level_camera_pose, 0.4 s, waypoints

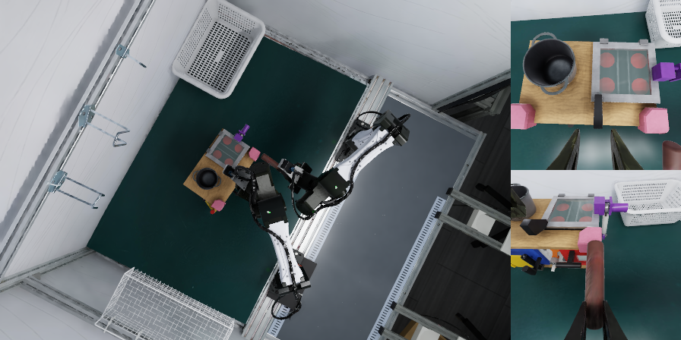R 96 1159 56, -71 57 42, 54 5 84, 16. L -45 1113 24, -49 81 33, 56 1 83, 34. Camera 1378, 0 100 4, 100 0 0
R524790264429557542554505584016 L489778256451581533556501583034

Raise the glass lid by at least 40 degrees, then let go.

R524789266430555546555500584000 L490780255454583531557501582034
